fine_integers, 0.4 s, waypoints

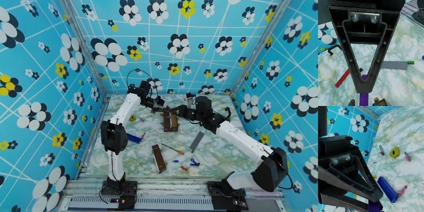R 341 -3 296, 47 81 -34, 29 -51 -81, 11. L 355 26 286, -17 -91 -38, -85 33 -41, 19. Camera -118 69 883, 64 1 -77, 1 -100 -1
34138,-332,29566,-19848,-116,-7010,1058,35496,2565,28594,9709,-19408,11604,1946

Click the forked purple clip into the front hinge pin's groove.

34137,-334,29561,-19849,-115,-7008,0,35572,2739,28559,9839,-19381,11682,2014
